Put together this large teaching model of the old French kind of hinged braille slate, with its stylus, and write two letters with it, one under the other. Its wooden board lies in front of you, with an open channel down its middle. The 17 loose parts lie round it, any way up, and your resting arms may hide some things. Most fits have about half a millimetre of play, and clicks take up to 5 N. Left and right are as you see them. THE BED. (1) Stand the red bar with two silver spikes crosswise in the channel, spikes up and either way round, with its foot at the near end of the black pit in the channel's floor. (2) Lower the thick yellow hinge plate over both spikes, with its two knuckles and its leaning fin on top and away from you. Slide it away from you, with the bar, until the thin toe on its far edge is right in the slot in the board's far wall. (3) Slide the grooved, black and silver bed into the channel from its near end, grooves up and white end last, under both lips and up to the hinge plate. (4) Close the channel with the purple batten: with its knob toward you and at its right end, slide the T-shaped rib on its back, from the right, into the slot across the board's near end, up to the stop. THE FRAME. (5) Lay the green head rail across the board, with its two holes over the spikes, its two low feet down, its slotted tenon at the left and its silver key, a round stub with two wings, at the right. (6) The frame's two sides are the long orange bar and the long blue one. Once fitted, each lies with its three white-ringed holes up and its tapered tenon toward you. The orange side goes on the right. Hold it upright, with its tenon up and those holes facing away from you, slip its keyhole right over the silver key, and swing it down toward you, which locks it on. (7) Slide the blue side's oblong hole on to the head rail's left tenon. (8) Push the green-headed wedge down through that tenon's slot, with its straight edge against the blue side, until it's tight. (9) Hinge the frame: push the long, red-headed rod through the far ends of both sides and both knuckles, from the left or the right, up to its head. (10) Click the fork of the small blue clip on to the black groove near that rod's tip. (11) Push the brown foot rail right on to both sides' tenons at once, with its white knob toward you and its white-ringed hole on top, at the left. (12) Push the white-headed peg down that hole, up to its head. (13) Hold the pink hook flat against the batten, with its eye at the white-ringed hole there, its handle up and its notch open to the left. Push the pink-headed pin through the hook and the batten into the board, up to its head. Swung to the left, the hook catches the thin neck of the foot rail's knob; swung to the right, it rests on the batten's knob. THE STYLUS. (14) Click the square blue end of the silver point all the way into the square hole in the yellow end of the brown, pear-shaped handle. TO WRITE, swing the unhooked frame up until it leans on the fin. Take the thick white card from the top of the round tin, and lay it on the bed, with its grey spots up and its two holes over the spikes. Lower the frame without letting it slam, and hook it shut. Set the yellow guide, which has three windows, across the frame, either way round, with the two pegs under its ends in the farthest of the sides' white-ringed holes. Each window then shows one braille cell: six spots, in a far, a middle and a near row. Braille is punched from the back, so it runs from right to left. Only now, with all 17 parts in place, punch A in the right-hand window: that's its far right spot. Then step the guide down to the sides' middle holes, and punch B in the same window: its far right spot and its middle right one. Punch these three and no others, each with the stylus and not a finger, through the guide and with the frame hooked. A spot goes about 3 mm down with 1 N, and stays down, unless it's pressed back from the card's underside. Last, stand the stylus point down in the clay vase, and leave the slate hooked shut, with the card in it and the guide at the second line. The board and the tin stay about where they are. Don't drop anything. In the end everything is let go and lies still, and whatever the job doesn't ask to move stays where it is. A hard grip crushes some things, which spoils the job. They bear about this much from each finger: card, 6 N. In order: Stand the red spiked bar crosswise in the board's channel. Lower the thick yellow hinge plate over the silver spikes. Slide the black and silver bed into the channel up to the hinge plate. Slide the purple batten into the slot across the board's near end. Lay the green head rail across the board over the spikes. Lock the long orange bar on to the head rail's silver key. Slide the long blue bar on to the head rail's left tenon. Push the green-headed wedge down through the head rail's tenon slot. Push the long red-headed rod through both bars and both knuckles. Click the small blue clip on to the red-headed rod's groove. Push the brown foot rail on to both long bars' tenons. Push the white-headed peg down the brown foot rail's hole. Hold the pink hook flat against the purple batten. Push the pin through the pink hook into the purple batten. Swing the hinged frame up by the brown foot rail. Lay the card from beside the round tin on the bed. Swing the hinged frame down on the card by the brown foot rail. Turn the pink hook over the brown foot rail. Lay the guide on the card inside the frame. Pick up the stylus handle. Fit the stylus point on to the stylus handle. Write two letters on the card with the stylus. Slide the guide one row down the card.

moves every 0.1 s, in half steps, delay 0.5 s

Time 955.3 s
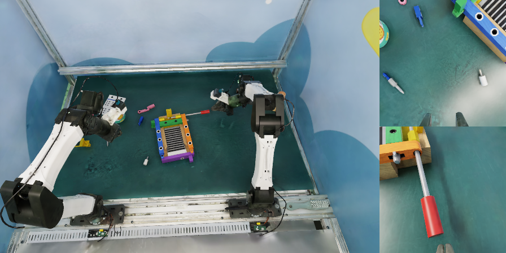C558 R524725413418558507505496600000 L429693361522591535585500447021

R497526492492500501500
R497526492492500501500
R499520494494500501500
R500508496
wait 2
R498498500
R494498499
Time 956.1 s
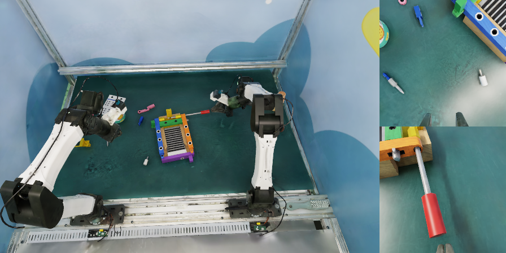C558 R523728413418557505505498600000 L429693361522591535585500447021

R488496497
R484494498
R486490500
R486486502
R486484502
R484482500
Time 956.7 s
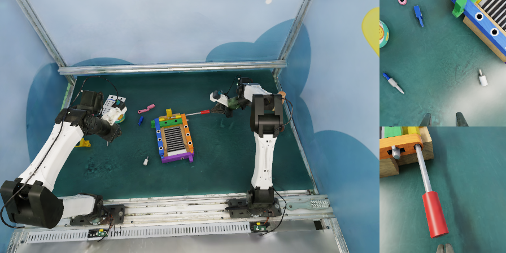C558 R523729412418557505505500600000 L429693361522591535585500447021

R480478498
R473474497
R471470495506496501500
R465468494506496501500
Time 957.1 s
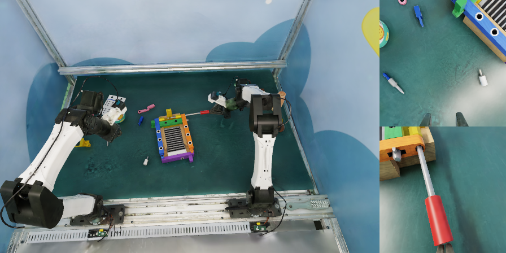C558 R521730412418557504506501600000 L429693361522591535585500447021

R461468492506494499500
R459468491506494499500
R453466489506492501500
R452468487506492501500
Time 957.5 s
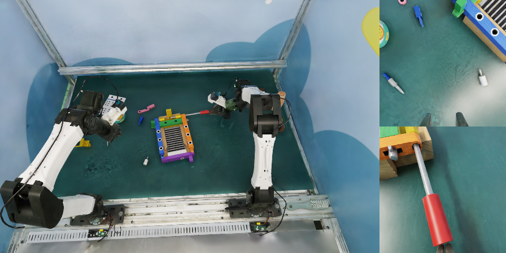C558 R521731412418557505508502600000 L429693361522591535585500447021

R500500500500500500500
R500500500
hold
R496498498
